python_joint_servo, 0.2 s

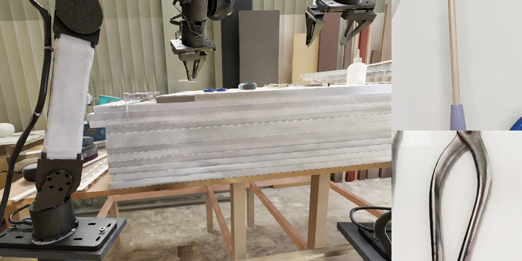R joints 11 75 103 -81 2 3, 280 -258 352, 61 9 -79, 14 -99 -1, 82. L joints -52 105 121 -95 -28 -74, 280 84 286, 50 15 -85, 42 -90 9, 8. Camera -305 11 253, 97 12 -20, 11 -99 -5
right.servo_j([0.192, 1.304, 1.802, -1.414, 0.032, 0.055])
right.gripper.move(0.082)
left.servo_j([-0.902, 1.825, 2.120, -1.649, -0.497, -1.299])
left.gripper.move(0.008)

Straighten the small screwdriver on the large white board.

left.servo_j([-0.851, 1.863, 2.164, -1.652, -0.529, -1.015])
left.gripper.move(0.000)
